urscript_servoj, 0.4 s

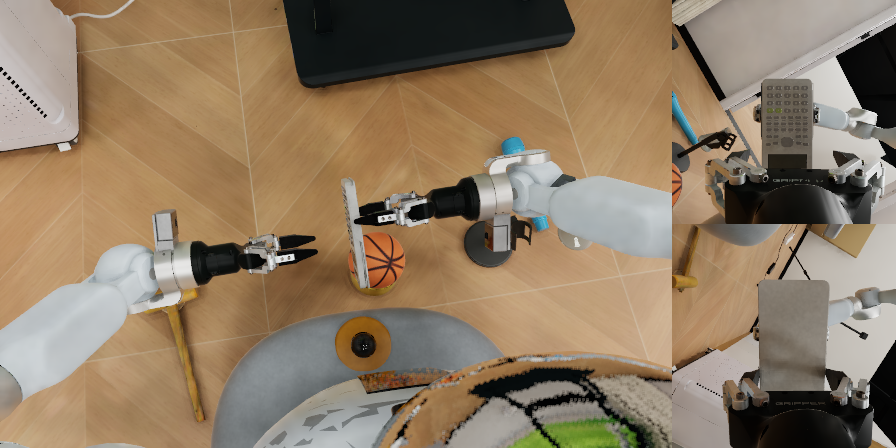R joints -18 42 -64 75 -84 13 64, 373 -11 406, -4 100 -1, -50 -1 87, 79. L joints 35 -34 45 -81 -89 14 64, 339 56 393, 4 -100 1, -49 -1 87, 100. Camera 75 57 1244, 33 -4 -94, -12 -99 0
servoj([-0.3182, 0.7370, -1.1085, 1.3164, -1.4637, 0.2227, 1.1186]) # right
rq_move(57) # right
servoj([0.6155, -0.5954, 0.7870, -1.4142, -1.5595, 0.2417, 1.1180]) # left
rq_move(5) # left

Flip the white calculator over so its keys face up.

servoj([-0.3176, 0.7380, -1.1041, 1.3148, -1.4599, 0.2205, 1.1214]) # right
rq_move(160) # right
servoj([0.6178, -0.5975, 0.7895, -1.4100, -1.5556, 0.2383, 1.1172]) # left
rq_move(4) # left
